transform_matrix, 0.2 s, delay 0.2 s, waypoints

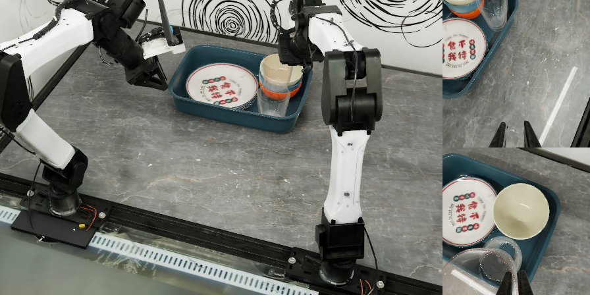R 438 -95 200, 49 30 -82, 43 -90 -7, 6. L 236 158 220, 29 -52 -80, -88 -48 0, 18. Camera -765 -302 1089, 68 22 -70, 31 -95 0
right matrix: 0.757 0.428 0.494 0.438 0.314 -0.901 0.300 -0.095 0.573 -0.071 -0.816 0.200; gripper: 0.006
left matrix: 0.384 -0.877 0.287 0.236 -0.703 -0.480 -0.525 0.158 0.598 0.000 -0.802 0.220; gripper: 0.018

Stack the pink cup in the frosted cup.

right matrix: 0.749 0.431 0.503 0.440 0.311 -0.899 0.307 -0.094 0.585 -0.073 -0.808 0.190; gripper: 0.001
left matrix: 0.385 -0.878 0.284 0.236 -0.707 -0.479 -0.520 0.158 0.593 -0.001 -0.805 0.220
